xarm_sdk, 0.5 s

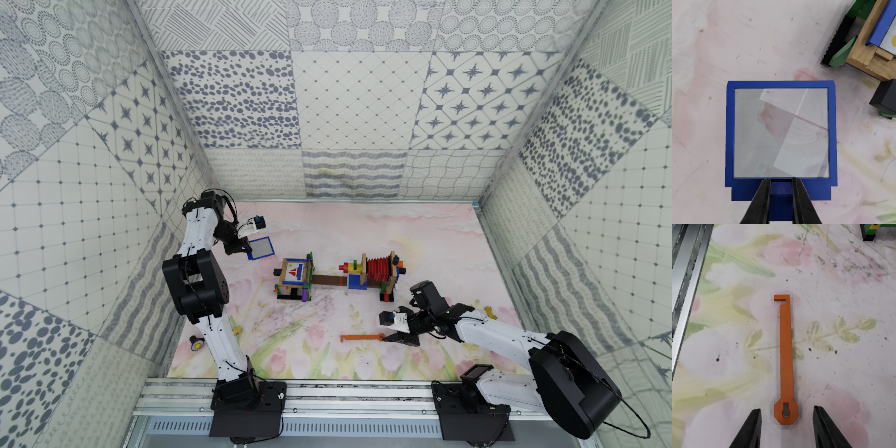R 163 -84 56, -1 71 -70, 100 2 0, 35. L 417 370 129, 15 -32 -93, -91 -42 0, 16. Camera -95 65 906, 62 1 -78, 1 -100 0
right.set_servo_cartesian([163.1, -84.4, 55.6, 180.0, -45.4, 91.1])
right.set_gripper_position(340)
left.set_servo_cartesian([416.8, 370.1, 128.7, -179.9, -20.9, -65.5])
left.set_gripper_position(152)

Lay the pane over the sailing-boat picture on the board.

right.set_servo_cartesian([163.0, -84.5, 55.5, 180.1, -45.3, 91.0])
right.set_gripper_position(332)
left.set_servo_cartesian([353.4, 335.6, 122.9, -180.0, -25.9, -92.1])
left.set_gripper_position(0)
